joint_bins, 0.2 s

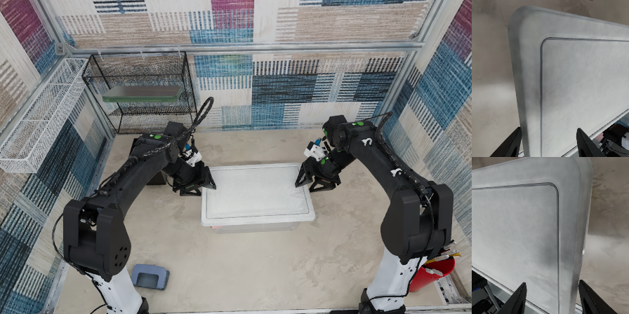R joints 8 104 94 -75 -30 10, 339 -170 166, -3 50 -87, -2 -87 -50, 52. L joints -16 101 90 -67 28 -22, 336 126 170, 2 -50 -87, 4 -86 50, 53. Camera -117 30 872, 63 0 -77, -2 -100 -2

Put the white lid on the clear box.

127 135 131 131 128 126 144 129 133 126 135 128 128 149
